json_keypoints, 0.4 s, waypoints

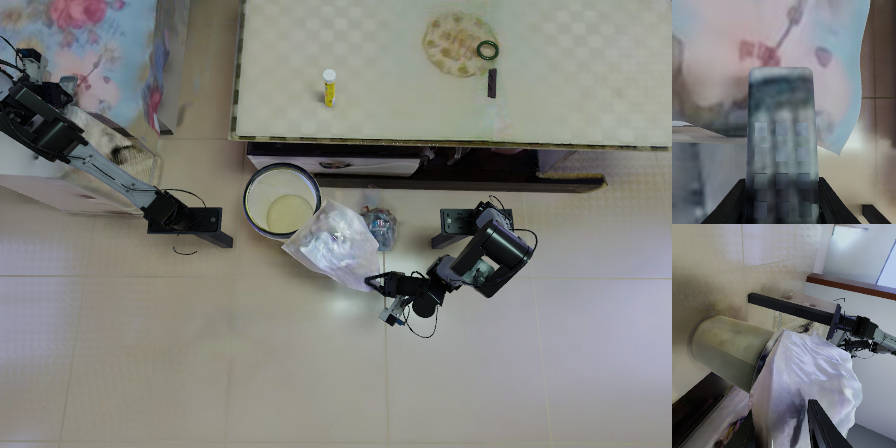R -171 -115 399, 15 92 -37, -12 39 91, 31. L 339 783 508, 45 -2 -89, 1 -100 2, 46. Camera -222 -12 1409, 21 0 -98, 1 -100 0
{"right": {"points": [-189.5, -224.5, 443.8, -168.4, -124.7, 375.7, -174.4, -104.6, 422.7]}, "left": {"points": [285.6, 785.3, 614.9, 339.5, 750.1, 508.4, 339.2, 815.9, 506.9]}}

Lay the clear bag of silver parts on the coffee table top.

{"right": {"points": [-159.4, -217.8, 480.0, -126.3, -112.8, 431.2, -128.8, -105.3, 449.5]}, "left": {"points": [278.8, 725.6, 660.6, 339.0, 716.4, 556.7, 338.9, 736.7, 556.8]}}
